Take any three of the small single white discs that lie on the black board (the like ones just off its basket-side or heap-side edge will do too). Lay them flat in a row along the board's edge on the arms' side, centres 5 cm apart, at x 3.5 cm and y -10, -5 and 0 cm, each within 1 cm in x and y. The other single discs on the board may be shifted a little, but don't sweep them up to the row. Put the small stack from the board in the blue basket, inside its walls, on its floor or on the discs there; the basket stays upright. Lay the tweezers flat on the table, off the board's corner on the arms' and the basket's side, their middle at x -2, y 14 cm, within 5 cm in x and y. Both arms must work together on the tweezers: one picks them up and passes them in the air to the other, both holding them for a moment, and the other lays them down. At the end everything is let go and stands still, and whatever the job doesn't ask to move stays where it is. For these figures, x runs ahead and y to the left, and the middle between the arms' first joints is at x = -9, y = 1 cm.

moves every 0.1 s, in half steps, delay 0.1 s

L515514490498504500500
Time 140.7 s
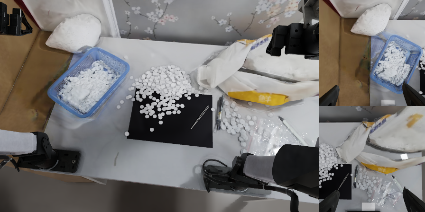C563 R581603340505588547599501489092 L402600360504587550600501490092

L530526480498508502500
L546542466495516505493
L553542457497520506493
L551542456495522507500
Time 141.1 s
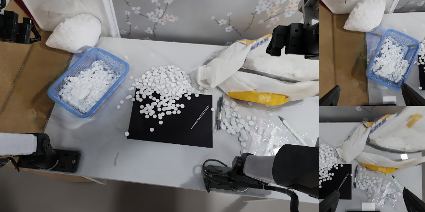C563 R581603340505588547599501489092 L408606357507589546598501483087

L549544458495522507492
L552548460495522507492
L553550459495524509495
L537534469497516506500
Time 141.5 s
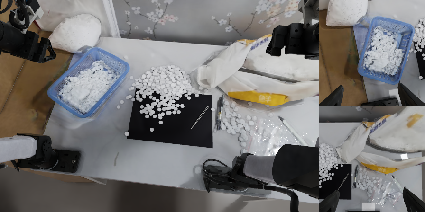C563 R581603340505588547599501489092 L418614350511591540594503467078

L535534470497514506500
L540540467497518506500
L549550458495522507500
L535536470497514504500
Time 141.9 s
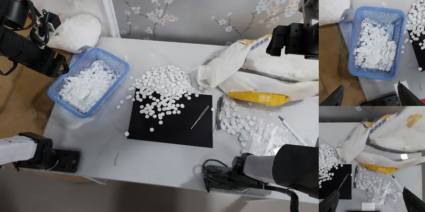C563 R581603340505588547599501489092 L426621344513593535589505455078

L533536470497514504492
L541540469497516506492
L550548460495522507500
L535536472497514504500
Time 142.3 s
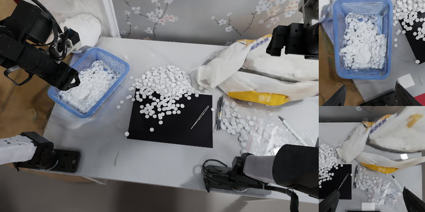C563 R581603340505588547599501489092 L434628338514595529582506443070

L533538472495514505492
L541544469495516507492
L550554460493522507500
L535544470493514507500
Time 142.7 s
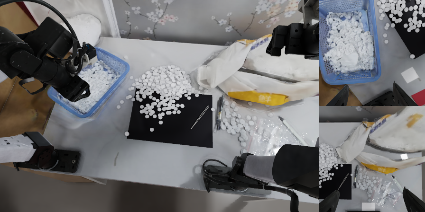C563 R581603340505588547599501489092 L442635332515596524574506433063

L535542470493514507500
L543546469493518507500
L550556462491522509500
L535546470493514507500
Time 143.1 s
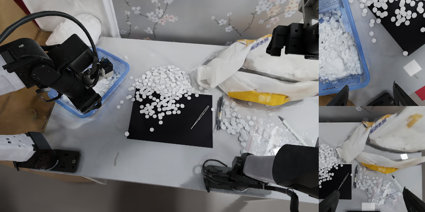C563 R581603340505588547599501489092 L449642327514597519565505424063

L534544468493516507492
L542548465493518507492
L551558458491524509500
L534546466491516507500
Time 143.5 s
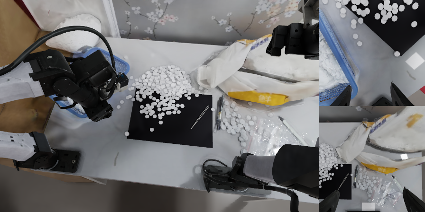C563 R581603340505588547599501489092 L457649322513598514555505417056

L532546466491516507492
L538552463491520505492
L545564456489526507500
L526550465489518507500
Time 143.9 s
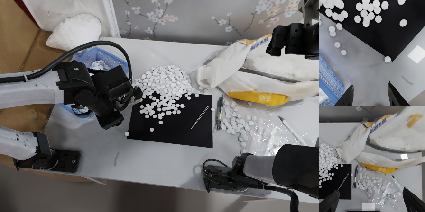C563 R581603340505588547599501489092 L465657317511599510546504411049

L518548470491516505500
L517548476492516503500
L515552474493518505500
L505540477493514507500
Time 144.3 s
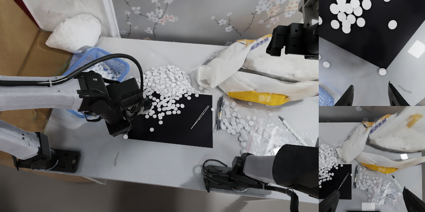C563 R581603340505588547599501489092 L469664314509599506539502408049

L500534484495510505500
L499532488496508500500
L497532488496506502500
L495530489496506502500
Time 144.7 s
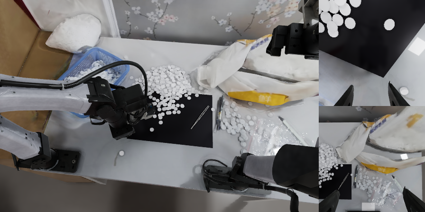C563 R581603340505588547599501489092 L470669313508600504536501407049

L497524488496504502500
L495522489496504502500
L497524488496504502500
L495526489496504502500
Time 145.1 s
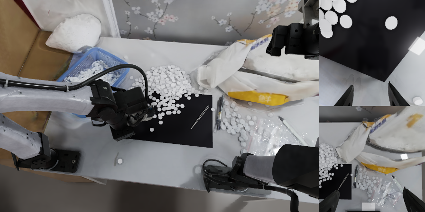C563 R581603340505588547599501489092 L470672313508600504536501407049

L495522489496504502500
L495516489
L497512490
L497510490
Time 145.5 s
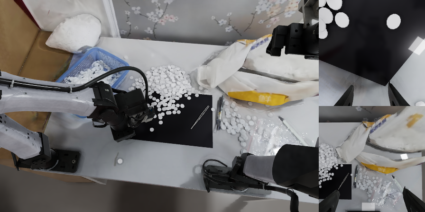C563 R581603340505588547599501489092 L470674313508600504536501407049

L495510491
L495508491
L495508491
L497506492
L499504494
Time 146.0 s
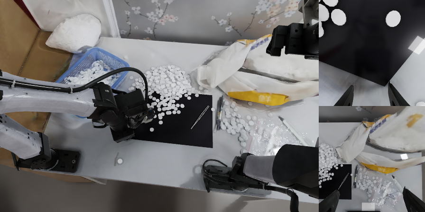C563 R581603340505588547599501489092 L470675312507600503535500406049

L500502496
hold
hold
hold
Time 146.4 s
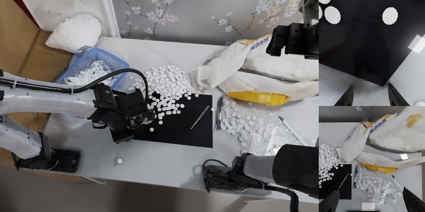C563 R581603340505588547599501489092 L470675311507600502534500406049

hold
L500476500500504500500
L500450500500508500500
L503436475502518498500
L521426457505528487500
L520428445504530485500
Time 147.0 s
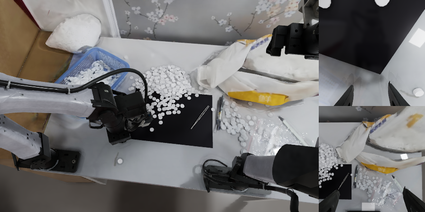C563 R581603340505588547599501489092 L467672308502600500528500404049

L513450438503528488500
L512466432503526488500
L505478427501526490500
L498486452501514494500
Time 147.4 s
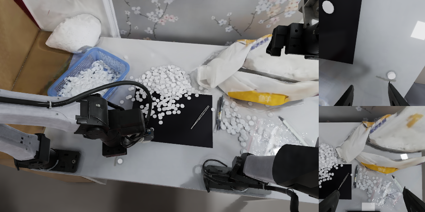C563 R581603340505588547599501489092 L468666296506600500508500400049

L492506465500508498500
L493516473500504498500
L495520472500506498500
L496512482
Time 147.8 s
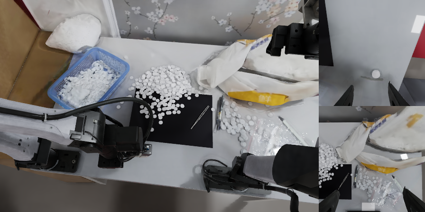C563 R581603340505588547599501489092 L467668288507600500498500400049

L497514492
L500518498
L498520500
L496520500
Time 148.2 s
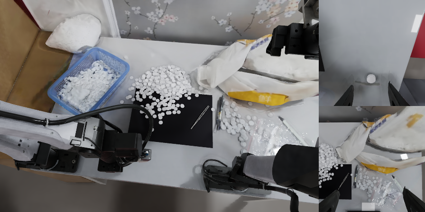C563 R581603340505588547599501489092 L467671287508600499496500400049

L498512500
L498512500
L500512500
L498516500
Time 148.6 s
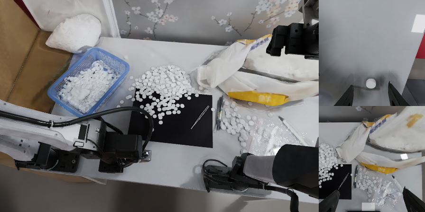C563 R581603340505588547599501489092 L467674287508600499496500400049

L498512500
L498506500
hold
hold
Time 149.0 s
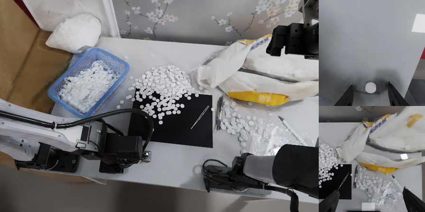C563 R581603340505588547599501489092 L467675287507600499496500400049

hold
L500500500500496500461
L500500502502498500461
L500500502502498500482
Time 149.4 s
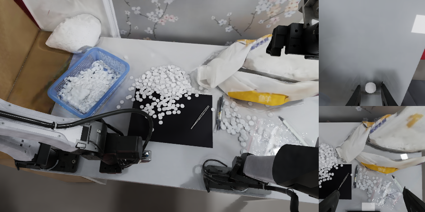C563 R581603340505588547599501489092 L467675287507600499498499400021

L500500502502498500495
L500500502500500500495
L500500500500500500495
L500490500500500500505
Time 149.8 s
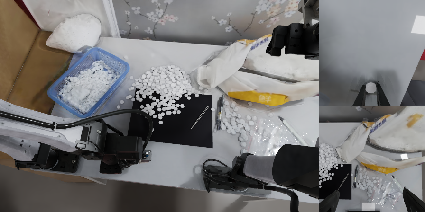C563 R581603340505588547599501489092 L467675286507600499499499400015

L500482500
L500468500
L508452501
L520434500499500490500
L530422498500500486500
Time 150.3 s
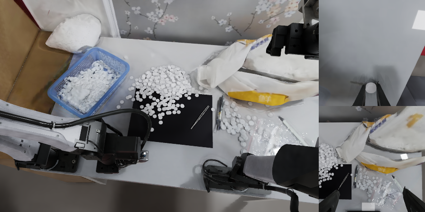C563 R581603340505588547599501489092 L463674286502600499499499400015

L528440499500500486500
L524460499499500488500
L518474500499500490500
L518474500499500492500
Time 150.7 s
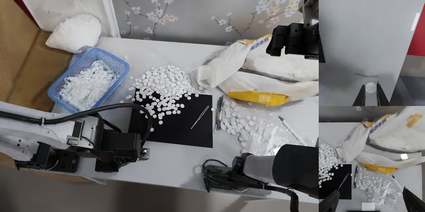C563 R581603340505588547599501489092 L465668286505600499499499400015

L518474502501500492500
L518474502501500490500
L516480500499500492500
L508488501
L504494502
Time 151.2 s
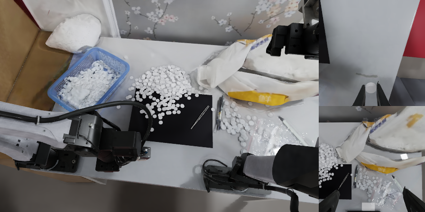C563 R581603340505588547599501489092 L467665286508600499499499400015

hold
hold
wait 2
R489514495500492498500 L493488527502492498500
R477526491497484494500 L488478554502484498500
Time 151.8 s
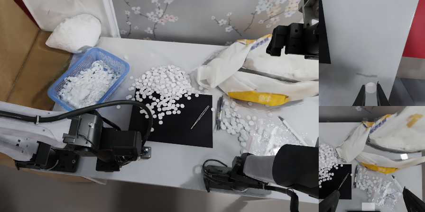C563 R581604340505588547599501489092 L467665287508600499499499400015

R475524491499482494500 L491478556502484496500
R477516491501476490492 L491478560502484496500
R479514490503472488492 L486476566502482498500
R477518491500466486500 L485470576502478498500
